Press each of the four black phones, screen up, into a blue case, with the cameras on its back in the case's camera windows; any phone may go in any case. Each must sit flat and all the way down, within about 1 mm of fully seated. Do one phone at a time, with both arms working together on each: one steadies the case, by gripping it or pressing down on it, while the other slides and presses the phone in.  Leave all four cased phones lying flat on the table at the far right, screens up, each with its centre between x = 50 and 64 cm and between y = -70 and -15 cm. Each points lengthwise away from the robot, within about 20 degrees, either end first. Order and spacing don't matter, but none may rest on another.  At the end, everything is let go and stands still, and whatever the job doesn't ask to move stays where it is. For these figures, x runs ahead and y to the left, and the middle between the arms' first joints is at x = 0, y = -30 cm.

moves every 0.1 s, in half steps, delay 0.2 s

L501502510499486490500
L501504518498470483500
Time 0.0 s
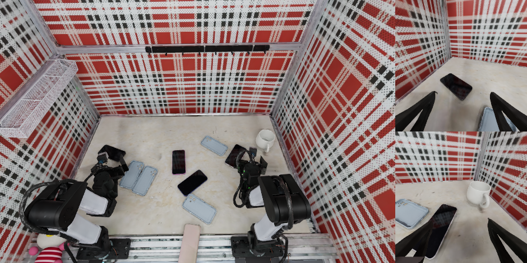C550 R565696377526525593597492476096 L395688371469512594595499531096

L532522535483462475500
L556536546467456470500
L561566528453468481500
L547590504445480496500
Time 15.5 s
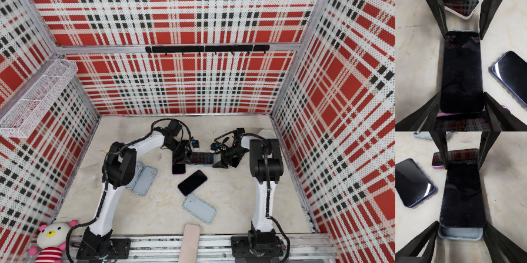C550 R520716382424565500500500600074 L494712385562579497494501400083

R496498501 L489514494494496505500
L486514494494496505500
L487492495497498506500
L492470497
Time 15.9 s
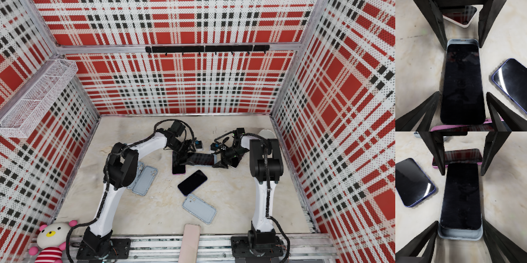C550 R520716382424565500499500600074 L496712384562578497494501400083

L494458500494488508500
L500446503490476512500
L511444506482454519500
L521448505475440523500
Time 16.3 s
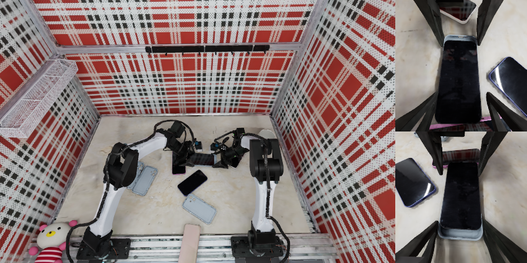C550 R520716382424565500499500600074 L494712383560580496499496400083

L528460501465428524474
L527474500459422524474
L517502501452420522464
L506526497448420520477
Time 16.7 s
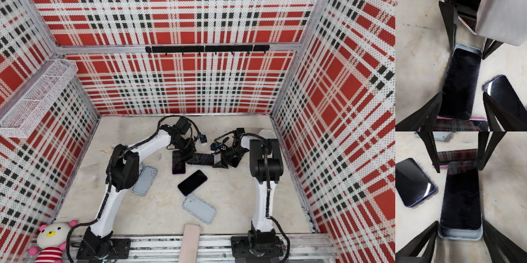C550 R520716382424565500499500600074 L501704384554584502528484405058

L496534496458436516466
L492530497468452513477
L492522500484470509474
L496522504494484505486
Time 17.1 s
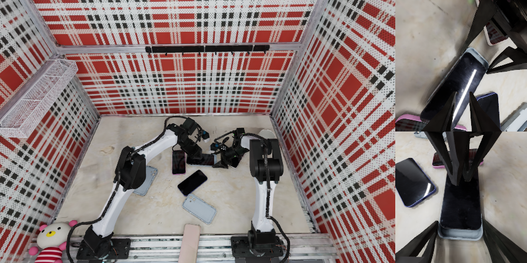C550 R520716382424565500499500600074 L502710384547588498558468425014

L497526506498492504500
L497536506
L497542506
L496554504501498507500
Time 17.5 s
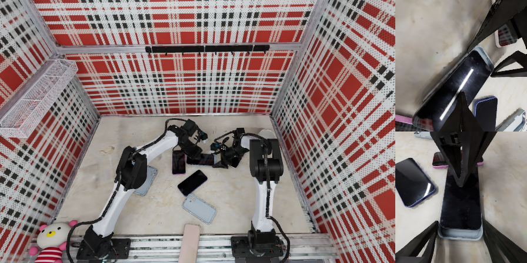C550 R520716382424565500499500600074 L503712384547588499562465430000

L491564502500498508500
L486576499499498511500
L482574495497500514500
L476574492495498518500
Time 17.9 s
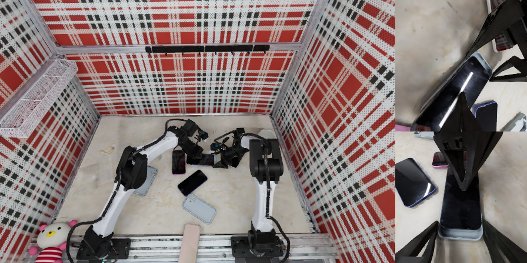C550 R520716382424565500499500600074 L505712385552585501560464429000

L471574489495498521500
L471574489495498521500
L469574487493498522500
L467574487492498524500
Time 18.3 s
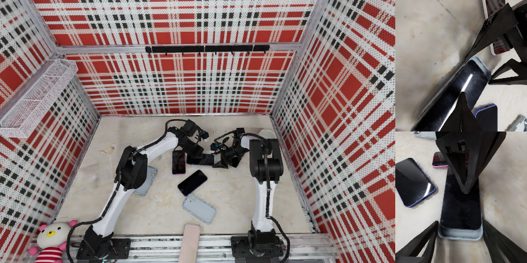C550 R520716382424565500499500600074 L506712386554584501559463428000

L467574487492498524500
L467574487492498524500
L469532490493498522500
L472492493495498521500
L468456497500496527500
L469420501507496529500
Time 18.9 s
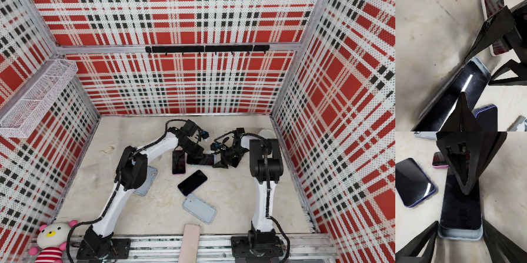C550 R520716382424565500499500600074 L505711386551586501561464429000

L435442491503500533500
L401482474493504539500
L374514472488504543500
L369498487497502538500
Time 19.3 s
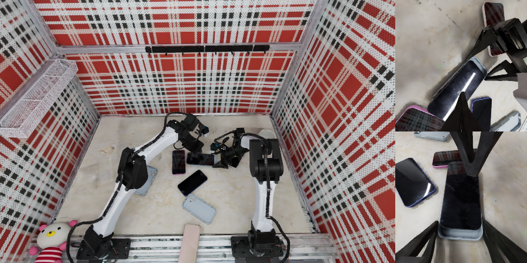C550 R520716382424565500499499600074 L501705386543590502565471429000

L383474512509502527500
L398458522516502521500
L428480519513502515500
L454500512512502510500
